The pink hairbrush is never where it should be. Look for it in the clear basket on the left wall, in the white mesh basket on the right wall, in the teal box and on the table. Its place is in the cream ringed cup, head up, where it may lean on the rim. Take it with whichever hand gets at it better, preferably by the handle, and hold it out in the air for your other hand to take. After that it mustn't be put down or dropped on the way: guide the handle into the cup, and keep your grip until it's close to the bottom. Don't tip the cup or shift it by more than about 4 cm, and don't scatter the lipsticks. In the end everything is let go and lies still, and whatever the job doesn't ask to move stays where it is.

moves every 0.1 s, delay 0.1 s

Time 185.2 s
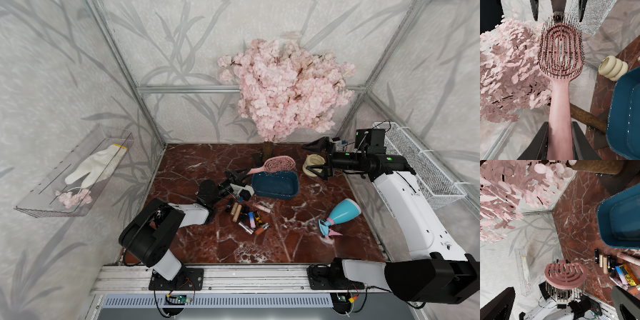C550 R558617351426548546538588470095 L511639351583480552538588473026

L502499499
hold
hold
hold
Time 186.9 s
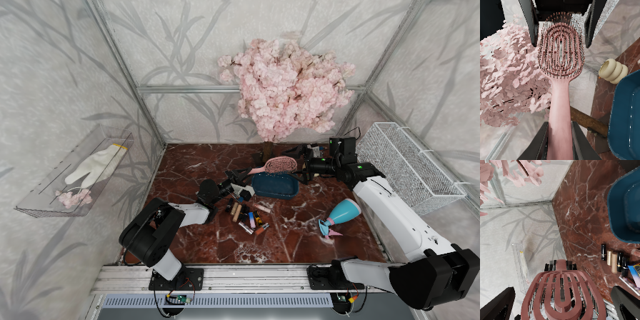C550 R541626350422547541537588470095 L512639350584479550538588473026

R492503501503502500500
R493503501503502500500
R493503501503502500500
R495503501503502499500
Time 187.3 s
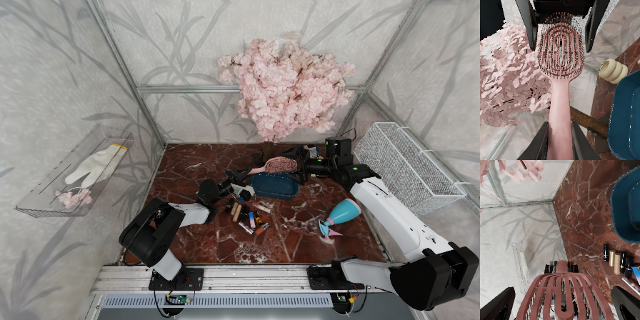C550 R539627350421546541536588470095 L512639350584479550538588473026

R497503501503502499500
R499502501503502499500
R500502501502502499500
R500503500502502499500
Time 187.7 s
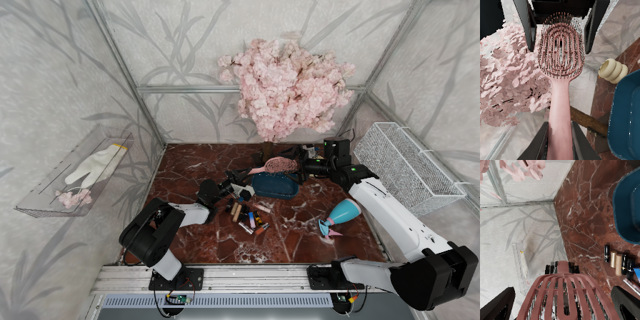C550 R538627351421545542536589471095 L512639350584480550538588473026

R500503500502502499500
R500502500
hold
R500496500
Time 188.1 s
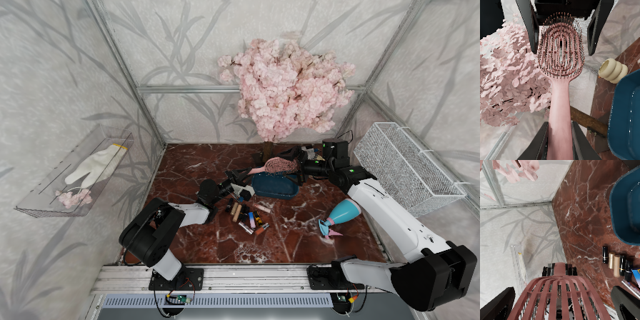C550 R538628351422546543536588471095 L512639350584480551538588473026

R500497499
hold
hold
hold
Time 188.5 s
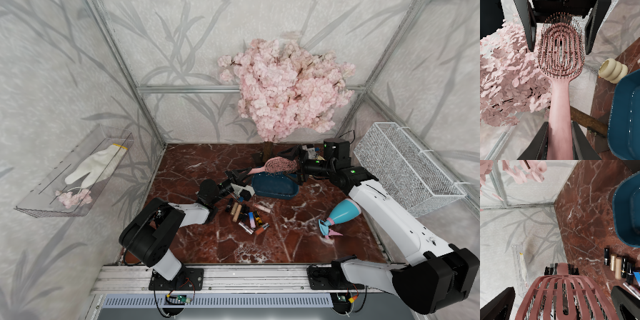C550 R538627351423545544536589472095 L512639350584480551538588473026

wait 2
R500501500499500500460
R500501500499500500460
R500501500499500500460
R500501500499500500460
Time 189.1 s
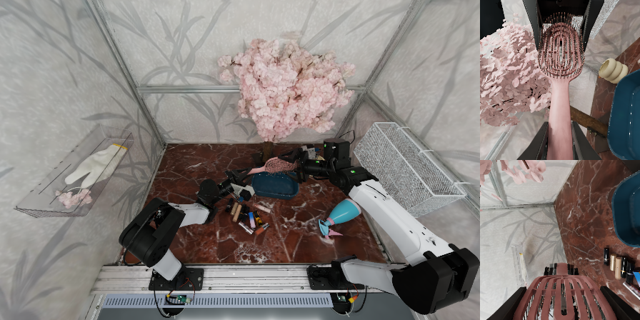C550 R538627351423545544536589472071 L512639350584480551538588473026

R500501500499500500460
R500501500499500500460
L500500500500501500529
L500500500500501500529
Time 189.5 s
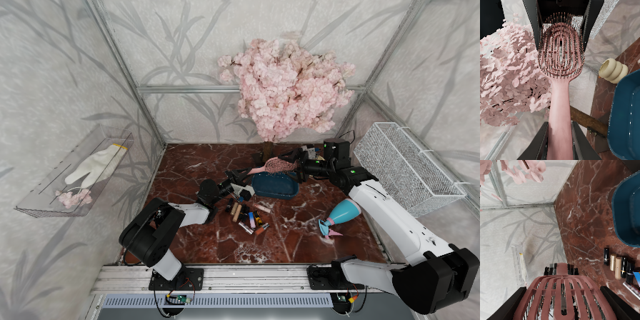C550 R538627351423545544536589472071 L512639350584480551538588473029

L500500500500501500525
hold
hold
hold
